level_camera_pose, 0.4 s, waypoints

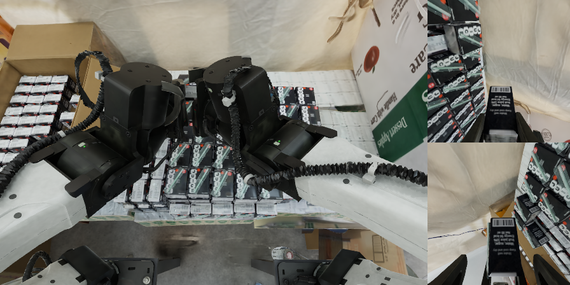R -38 355 284, -47 42 77, 1 88 -48, 75. L -72 362 285, 18 47 86, 0 -88 48, 33. Camera 631, -1 90 43, 100 1 0
R491589321453542577501588452075 L482590321518547586500412548033

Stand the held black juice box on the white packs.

R491589321453543577502588452074 L482590321518548586500412548027
